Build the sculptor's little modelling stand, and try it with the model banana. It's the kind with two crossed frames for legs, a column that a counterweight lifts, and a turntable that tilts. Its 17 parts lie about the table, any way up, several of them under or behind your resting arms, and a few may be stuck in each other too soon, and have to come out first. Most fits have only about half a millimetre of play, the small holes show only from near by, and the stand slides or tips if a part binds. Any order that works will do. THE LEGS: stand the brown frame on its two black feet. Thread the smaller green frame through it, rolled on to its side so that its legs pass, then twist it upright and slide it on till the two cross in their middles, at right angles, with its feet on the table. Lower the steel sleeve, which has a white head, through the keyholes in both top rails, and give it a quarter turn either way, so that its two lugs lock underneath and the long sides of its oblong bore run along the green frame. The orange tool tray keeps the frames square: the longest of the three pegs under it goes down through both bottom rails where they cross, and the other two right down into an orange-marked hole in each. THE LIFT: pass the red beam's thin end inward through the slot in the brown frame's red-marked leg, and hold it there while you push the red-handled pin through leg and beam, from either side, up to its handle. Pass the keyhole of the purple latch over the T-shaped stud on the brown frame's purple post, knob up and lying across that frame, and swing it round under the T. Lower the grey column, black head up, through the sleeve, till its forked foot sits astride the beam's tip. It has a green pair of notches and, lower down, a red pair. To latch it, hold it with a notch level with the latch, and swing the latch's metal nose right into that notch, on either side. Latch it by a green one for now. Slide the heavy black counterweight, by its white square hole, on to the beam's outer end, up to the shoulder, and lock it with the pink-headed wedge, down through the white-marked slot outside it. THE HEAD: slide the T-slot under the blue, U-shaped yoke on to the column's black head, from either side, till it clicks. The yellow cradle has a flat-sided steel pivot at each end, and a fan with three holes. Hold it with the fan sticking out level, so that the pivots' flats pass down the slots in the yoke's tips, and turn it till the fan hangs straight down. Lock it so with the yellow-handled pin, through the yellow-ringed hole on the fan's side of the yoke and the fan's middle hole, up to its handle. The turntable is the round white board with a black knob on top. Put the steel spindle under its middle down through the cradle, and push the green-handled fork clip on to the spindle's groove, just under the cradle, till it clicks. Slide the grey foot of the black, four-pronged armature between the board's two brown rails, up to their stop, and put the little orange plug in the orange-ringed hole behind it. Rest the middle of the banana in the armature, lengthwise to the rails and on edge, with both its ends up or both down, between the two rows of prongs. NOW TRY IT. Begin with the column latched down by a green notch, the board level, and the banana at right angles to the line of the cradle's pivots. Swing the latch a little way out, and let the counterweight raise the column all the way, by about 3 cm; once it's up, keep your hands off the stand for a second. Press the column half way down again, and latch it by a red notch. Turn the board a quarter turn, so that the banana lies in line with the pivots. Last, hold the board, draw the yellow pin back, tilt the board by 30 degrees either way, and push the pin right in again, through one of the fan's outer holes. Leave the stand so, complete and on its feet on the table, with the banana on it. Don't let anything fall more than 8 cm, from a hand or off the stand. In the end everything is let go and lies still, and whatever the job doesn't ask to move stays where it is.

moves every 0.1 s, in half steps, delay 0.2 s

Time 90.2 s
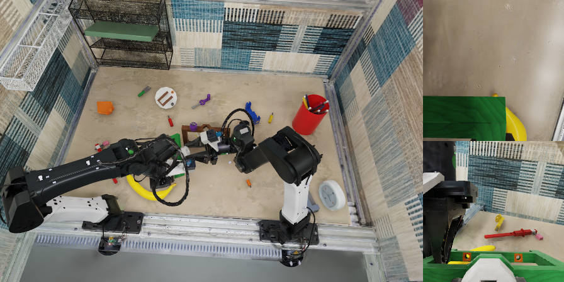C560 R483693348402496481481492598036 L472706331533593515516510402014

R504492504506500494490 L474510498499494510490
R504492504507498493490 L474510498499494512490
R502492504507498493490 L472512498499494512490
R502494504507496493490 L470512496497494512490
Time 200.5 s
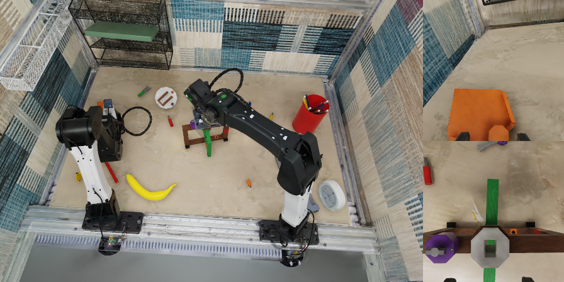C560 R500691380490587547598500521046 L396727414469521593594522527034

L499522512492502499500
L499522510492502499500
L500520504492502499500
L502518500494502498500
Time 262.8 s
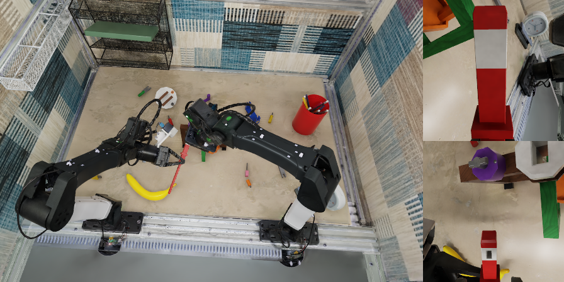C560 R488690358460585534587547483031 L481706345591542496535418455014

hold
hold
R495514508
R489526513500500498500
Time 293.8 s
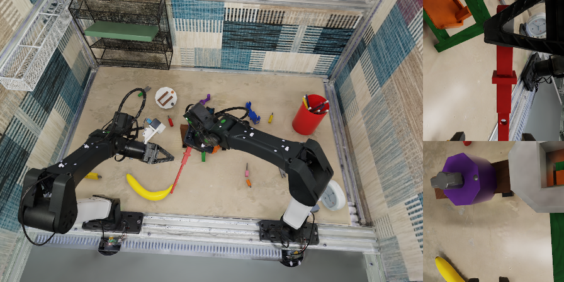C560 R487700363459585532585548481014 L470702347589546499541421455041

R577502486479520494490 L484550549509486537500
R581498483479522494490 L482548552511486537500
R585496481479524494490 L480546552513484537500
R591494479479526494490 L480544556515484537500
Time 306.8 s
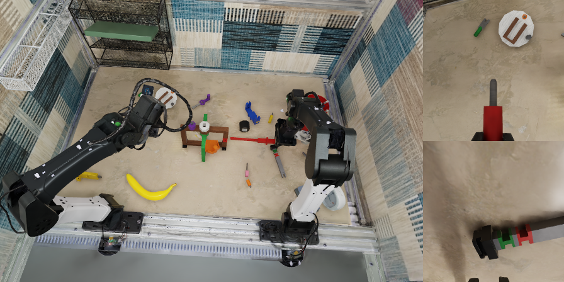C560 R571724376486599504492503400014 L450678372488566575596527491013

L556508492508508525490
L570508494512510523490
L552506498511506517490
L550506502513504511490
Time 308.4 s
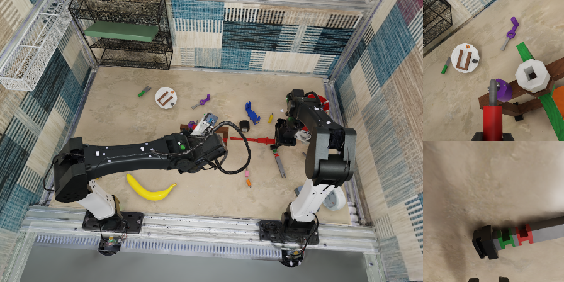C560 R571724376486599504492503400014 L490687364497552585581551472013

L558534493516500497490
L569546488516500497490
L553542490514500499490
L551544488514500497490
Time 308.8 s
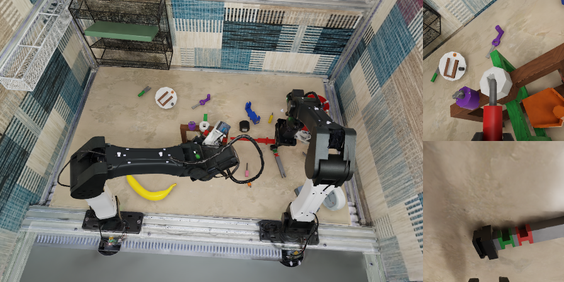C560 R571724376486599504492503400014 L499693362500549587580552471013

L551544488516498495490
L557556485516500495490
L547552486514500497490
L535544489512498497490
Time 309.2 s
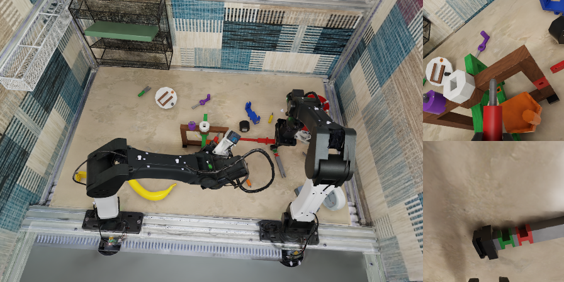C560 R571724376486599504492503400014 L508700359502545589580553471013

L527536492512496495490
L525538492512496497490
L523538490512498497490
L517534491510498499490
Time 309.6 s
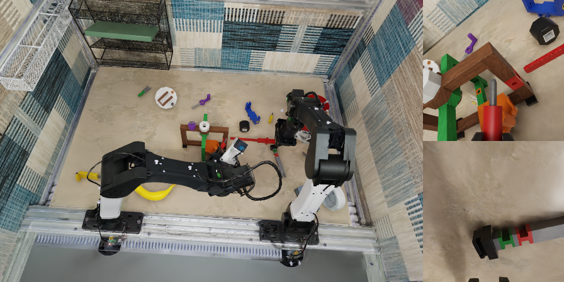C560 R571724376486599504492503400014 L514706358504542590580552472013

L513528493510498499490
L509530493508496501490
L507532493508496501490
L507532493508496503490
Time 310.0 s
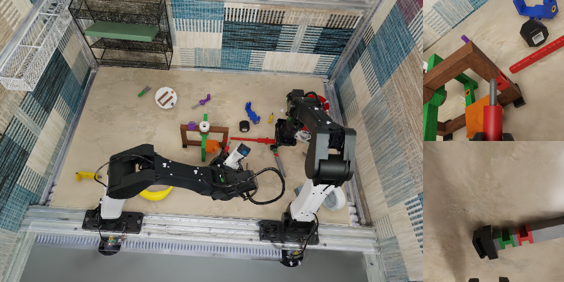C560 R571724376486599504492503400014 L517709356506540591581551472013

L509530493508498501490
L506524494508498501490
L504518496506498502490
L500518496506496504490
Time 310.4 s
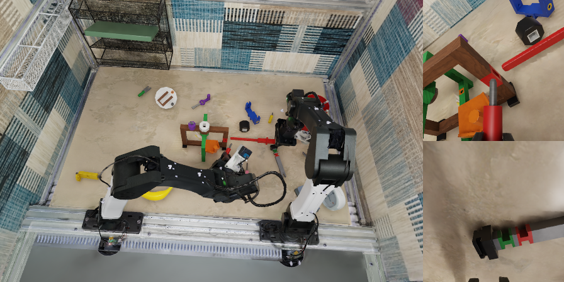C560 R571724376486599504492503400014 L518712356506539592582551473013

L496518496506496506490
L496518496506496506490
L496518496505498508490
L496516496504498506490
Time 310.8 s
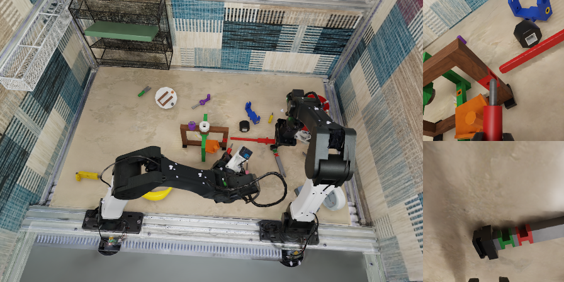C560 R571724376486599504492503400014 L519712356507538592583550473013

L496508498
L496502500
hold
hold
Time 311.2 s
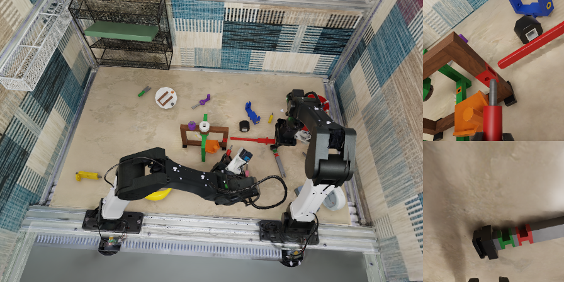C560 R571724376486599504492503400014 L519714355505537593582552475013

hold
L500504500
hold
hold
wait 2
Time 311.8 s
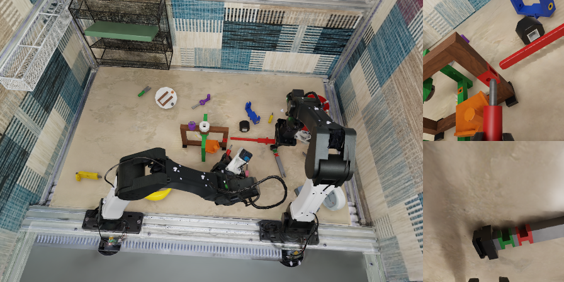C560 R571724376486599504492503400014 L518714355505536593582552476013

hold
R494500498
R488500499498498500490
R482500499
R482500499
R488500499
R494500500
R496500500
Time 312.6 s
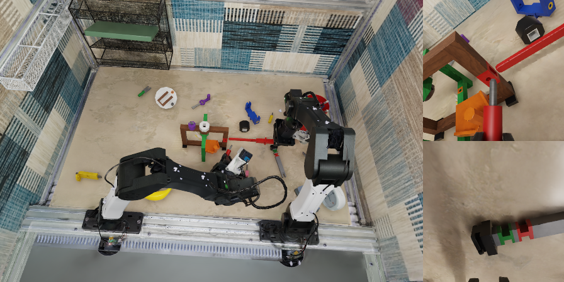C560 R569724376486599503493502400014 L518714355505536593582552476013

R496500500
R496500500
R496500500
R496498500
R498498500
R498496502
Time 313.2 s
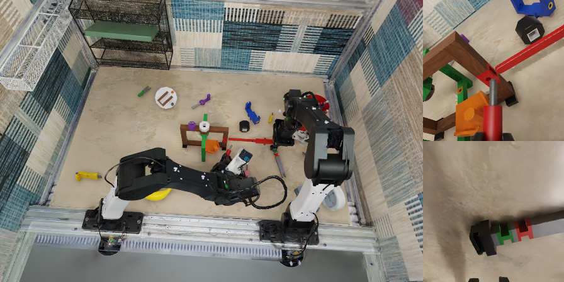C560 R569724375486599503493502400014 L518714355505536593582552476013

hold
hold
hold
hold
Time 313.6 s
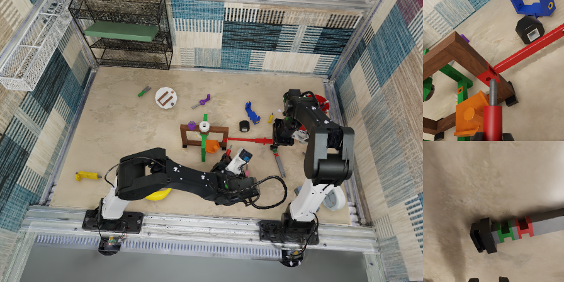C560 R568724376486599503493502400014 L518714355505536593582552476013

hold
hold
R500500502498500502490
hold
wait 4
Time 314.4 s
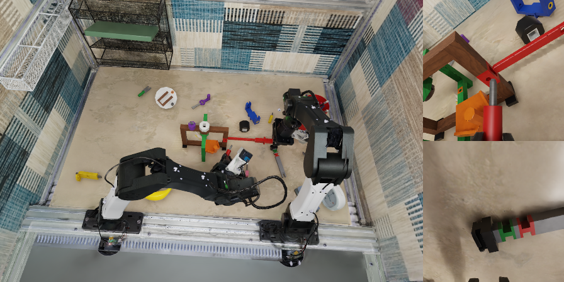C560 R568724376485599502493501400014 L518714355505536593582552475013

hold
R504500500
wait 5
R500500498
hold
R494500498
R486500499
R488500499
R486500499
R482500499
R482500499
R486500501
R490500501
R490500501
R490500501
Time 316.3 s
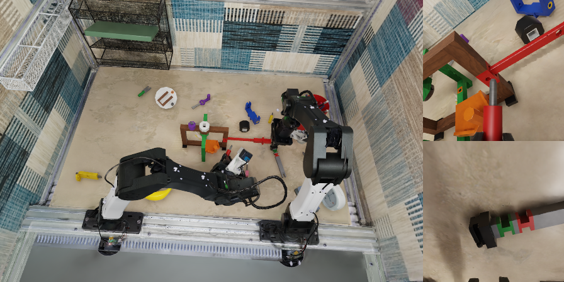C560 R567724376485599502493501400014 L518714355505536593582552475013

R490500501
R492500501
hold
hold
hold
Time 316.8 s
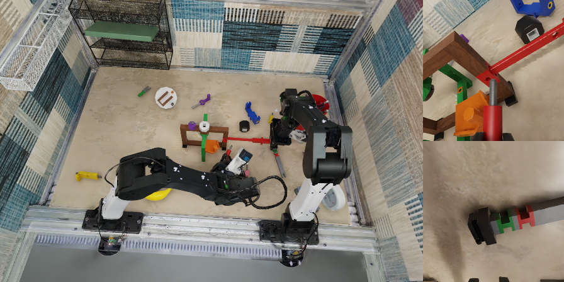C560 R566724376485599501493500400014 L518714355505536593582552475013

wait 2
R486500501
R470500500
R458500501
R454500502
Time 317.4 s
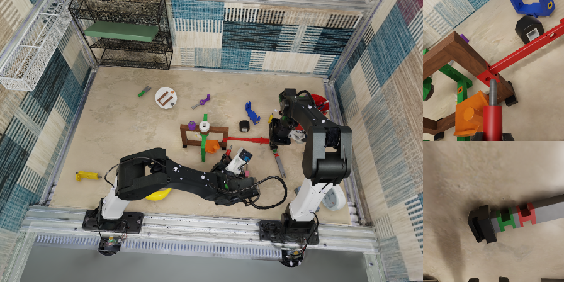C560 R564723376485599502493501400014 L518714355505536593582552475013

R456500502496502500490
R456502502
R456502504
R456502502
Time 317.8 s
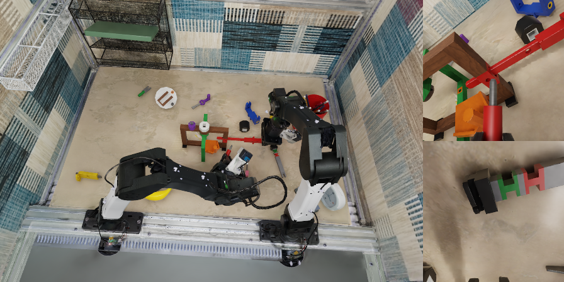C560 R556723376484599502494501400014 L518714355505536593582552475013

R460500503
R464498503
R470500504
R482500503
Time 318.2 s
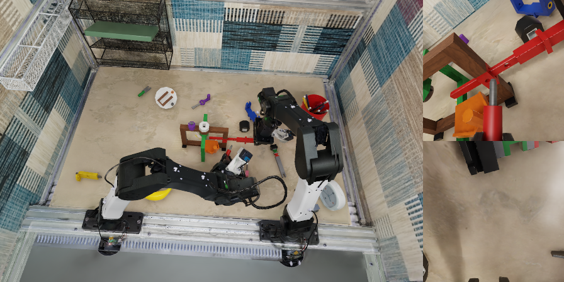C560 R549724377484599501494500400014 L518714355505536593582552475013

R486500503
R488500503
R484500505
R484500505
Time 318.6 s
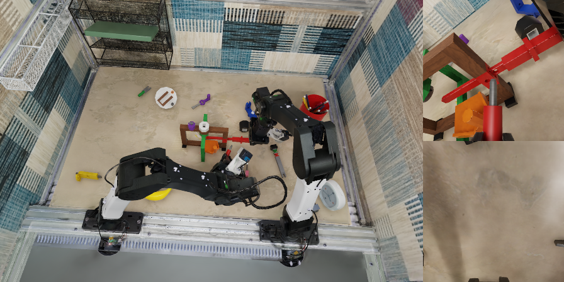C560 R545724377484599501494500400014 L518714355505536593582552475013

R484500505
R490500505
R496500504
hold
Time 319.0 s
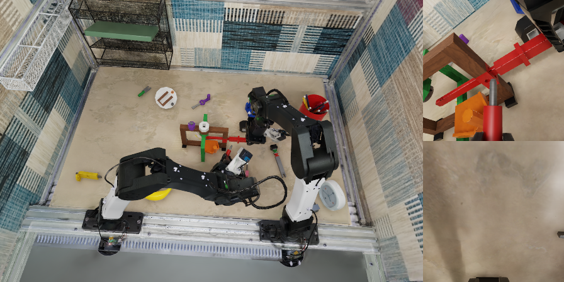C560 R542723377484599501494500400014 L518714355505536593582552475013

R502500504
R502500504
hold
R502500504
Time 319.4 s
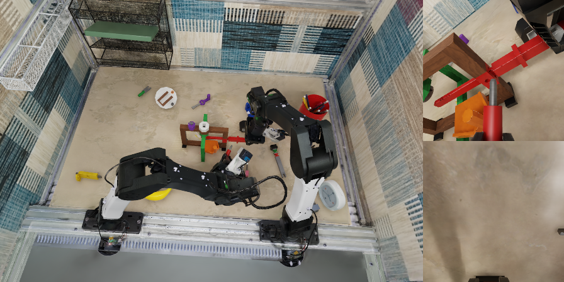C560 R542723377484599500494499400014 L518714355505536593582552475013

R502502504
R502502504
hold
R502500504
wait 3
L494494504493496493490
L489488511487494485490
L489486513480490476490
L489482515476488470490
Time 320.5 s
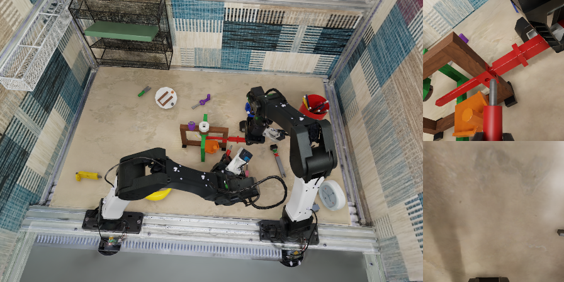C560 R542724377485599500493499400014 L518714355505537593582552475013

L493476515473484464490
L497474510473484460490
L499480508473482460490
L496488506473482464490
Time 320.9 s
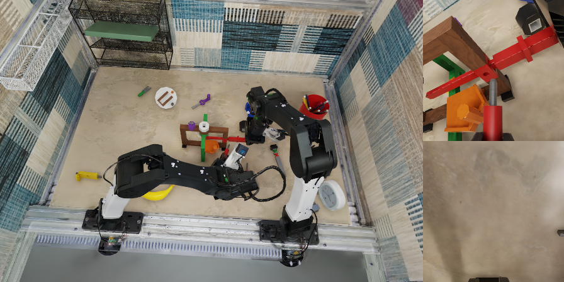C560 R542724377485599500493499400014 L517716357504547588587541474013

L496494506473482466490
L494496506475482468490
L494498506476482470490
L496498506478482472490
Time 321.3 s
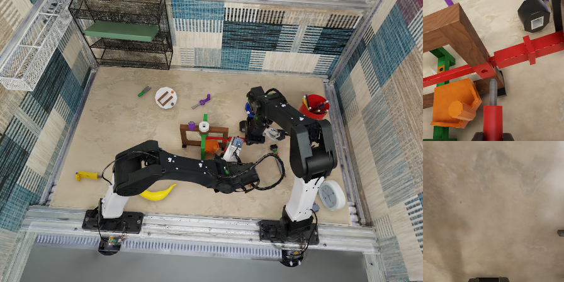C560 R542724377485599500493499400014 L517717358504557582594525478013

L501496508480482472490
L500498506482482475490
L498498504484486481490
L498502504487488483490
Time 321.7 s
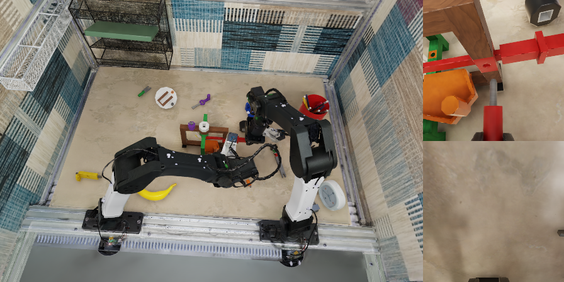C560 R542724377485599500493499400014 L517719359504565576598513484013

L496508506487488485490
L495510508487486485490
L496506506489490489490
L498502504493492493490
